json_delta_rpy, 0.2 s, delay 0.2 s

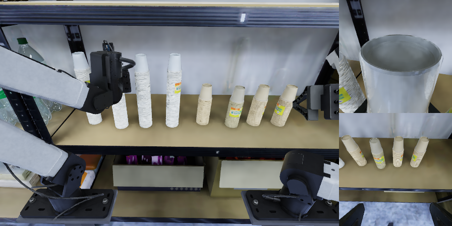R 109 -312 227, 84 1 -54, 2 -100 1, 92. L 337 218 201, 97 22 -14, 22 -97 0, 51. Camera -252 26 430, 84 0 -53, 1 -100 1

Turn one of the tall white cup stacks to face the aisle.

{"left": {"position": {"x": 2.3, "y": -7.3, "z": 6.0}, "rotation": {"roll": -0.1, "pitch": -0.6, "yaw": -7.9}, "grip": 0.51}}
